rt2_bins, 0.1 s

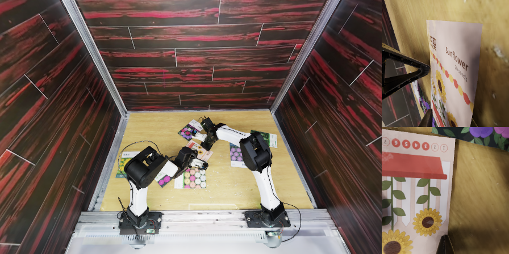R 413 -26 17, 17 26 -95, 87 -50 1, 0. L 357 31 24, 69 -46 -55, -46 31 -83, 32. Camera -126 50 892, 63 1 -78, -1 -100 -2

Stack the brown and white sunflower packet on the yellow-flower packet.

0 131 129 141 132 124 129 255 128 128 135 127 127 128 175
